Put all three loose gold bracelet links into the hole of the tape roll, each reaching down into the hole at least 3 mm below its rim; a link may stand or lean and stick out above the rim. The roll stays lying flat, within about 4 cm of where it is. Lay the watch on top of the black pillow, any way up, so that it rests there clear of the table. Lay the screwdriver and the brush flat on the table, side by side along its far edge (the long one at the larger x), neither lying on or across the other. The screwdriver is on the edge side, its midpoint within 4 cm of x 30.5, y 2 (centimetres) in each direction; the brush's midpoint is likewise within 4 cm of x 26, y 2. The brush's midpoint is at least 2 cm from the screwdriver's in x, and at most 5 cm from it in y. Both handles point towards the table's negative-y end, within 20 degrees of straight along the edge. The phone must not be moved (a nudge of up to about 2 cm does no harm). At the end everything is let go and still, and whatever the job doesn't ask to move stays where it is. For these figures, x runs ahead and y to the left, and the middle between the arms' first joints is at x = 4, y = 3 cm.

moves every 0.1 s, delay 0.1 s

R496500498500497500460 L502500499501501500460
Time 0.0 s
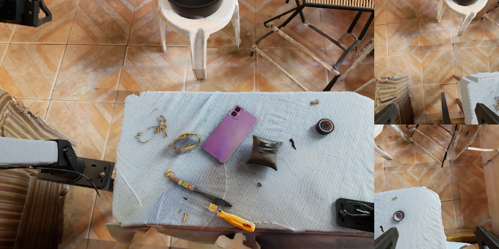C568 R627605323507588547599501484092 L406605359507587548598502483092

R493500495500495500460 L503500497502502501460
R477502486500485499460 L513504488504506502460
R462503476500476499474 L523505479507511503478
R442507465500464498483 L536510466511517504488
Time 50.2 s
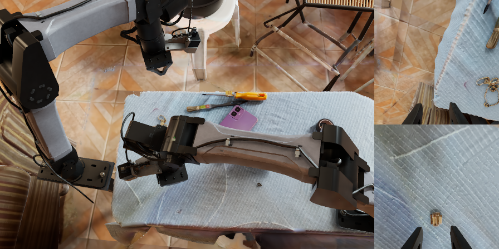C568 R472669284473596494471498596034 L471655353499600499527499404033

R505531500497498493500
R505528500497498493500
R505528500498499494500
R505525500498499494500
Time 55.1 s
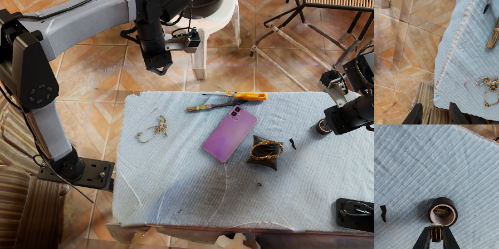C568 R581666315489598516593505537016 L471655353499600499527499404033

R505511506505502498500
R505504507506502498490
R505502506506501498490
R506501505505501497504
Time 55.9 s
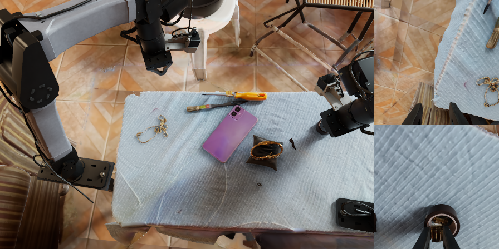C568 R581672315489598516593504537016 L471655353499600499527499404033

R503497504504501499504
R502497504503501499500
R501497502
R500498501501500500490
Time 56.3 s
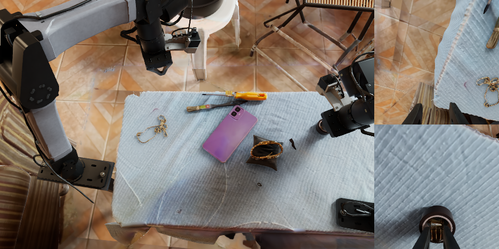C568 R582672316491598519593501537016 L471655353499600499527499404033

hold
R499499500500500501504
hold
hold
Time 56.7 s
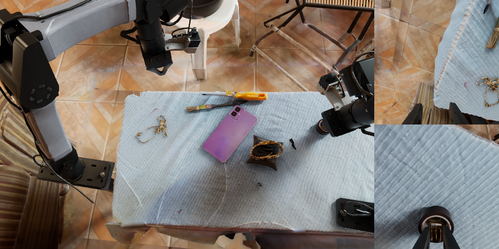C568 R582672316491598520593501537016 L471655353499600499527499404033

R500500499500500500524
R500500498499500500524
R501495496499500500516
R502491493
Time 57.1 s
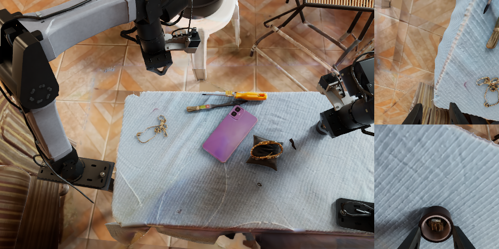C568 R582672316491598520593501537039 L471655353499600499527499404033

R503465489500500500500
R505441485501500501500
R507436479
R510444472500500500500
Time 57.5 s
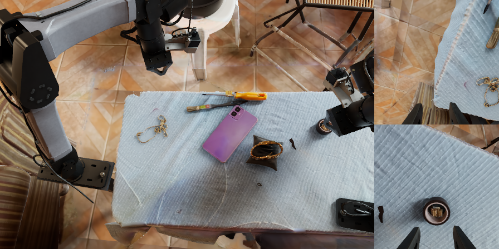C568 R583664316490597524593501537040 L471655353499600499527499404033

R514481461493500498500
R515507456488500496500
R512516464488500496500
R509518472489500497500
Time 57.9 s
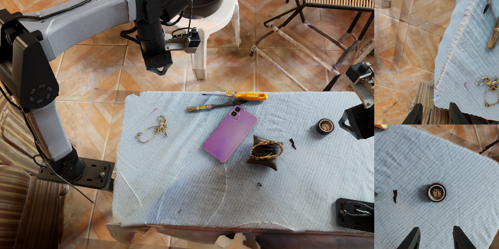C568 R585650310488595529593500537040 L471655353499600499527499404033

R506511482492500498500
R504506488494500499500
R502504490495500499500
R502503491496500499500
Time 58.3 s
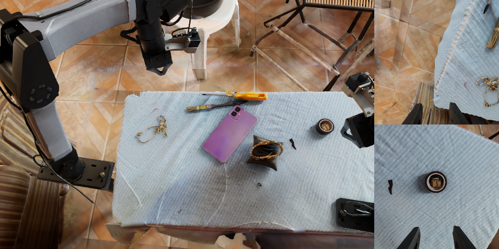C568 R587653306490597524593500536040 L471655353499600499527499404033

R501503491496500499500
R501503491496500499500
R501503492496499499500
R501503494497500499500
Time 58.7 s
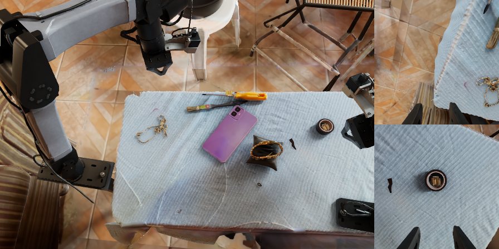C568 R587653305491597523593500536040 L471655353499600499527499404033

R501502496
R500501498
hold
hold
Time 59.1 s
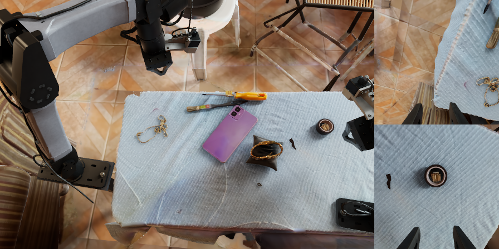C568 R587654303491597521593500536040 L471655353499600499527499404033

hold
hold
hold
hold
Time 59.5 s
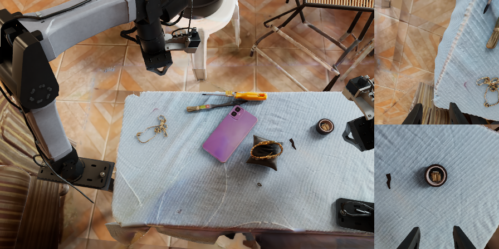C568 R587654303491597521593500536040 L471655353499600499527499404033

hold
hold
hold
hold
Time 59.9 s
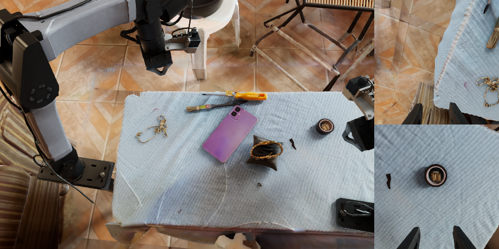C568 R587654303491597521593500536040 L471655353499600499527499404033

hold
hold
hold
hold
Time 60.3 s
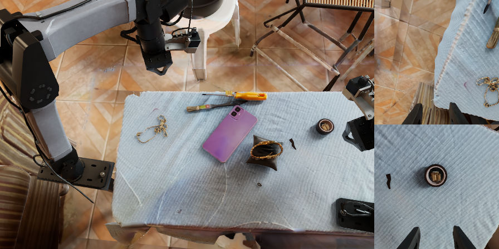C568 R587654303491597521593501536040 L471655353499600499527499404033

done
